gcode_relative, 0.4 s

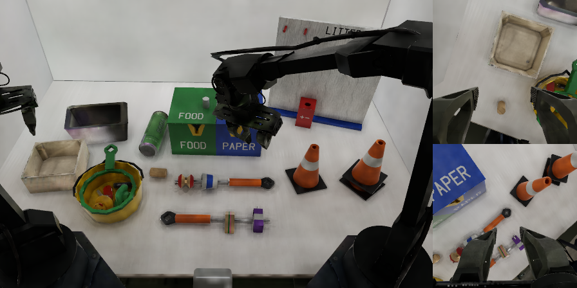R 298 -95 161, 14 -34 -93, -59 -78 20, 41. L 271 439 208, 14 6 -99, 40 -92 0, 66. Camera -257 -6 697, 72 1 -70, 1 -100 0

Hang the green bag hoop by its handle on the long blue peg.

T1 G91 G1 X-2.1 Y45.1 Z-4.5 A0.9 B1.2 C7.5 S40.2
T2 G91 G1 X-0.9 Y15.4 Z1.4 A0.0 B0.2 C2.8 S66.4
